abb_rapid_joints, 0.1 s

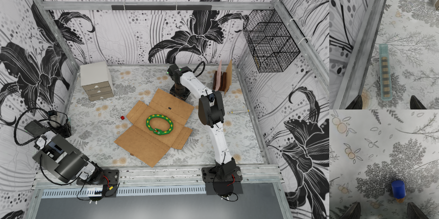R joints 24 139 124 -72 7 59, 449 -125 46, 11 -9 -99, -56 -83 1, 59. L joints 54 80 36 -14 27 33, 245 514 70, 65 14 -75, 21 -98 0, 56. Camera -151 1 936, 50 -3 -87, -3 -100 2
T_ROB_R: MoveAbsJ [24.4,138.7,123.6,-71.6,6.9,58.8], vmax, fine, tool0;
T_ROB_R: g_MoveTo 59.1;
T_ROB_L: MoveAbsJ [53.9,80.2,35.8,-14.1,26.6,33.3], vmax, fine, tool0;
T_ROB_L: g_MoveTo 55.6;

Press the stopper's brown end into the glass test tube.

T_ROB_R: MoveAbsJ [24.7,135.2,120.7,-71.1,6.9,58.7], vmax, fine, tool0;
T_ROB_R: g_MoveTo 59.2;
T_ROB_L: g_MoveTo 56.1;
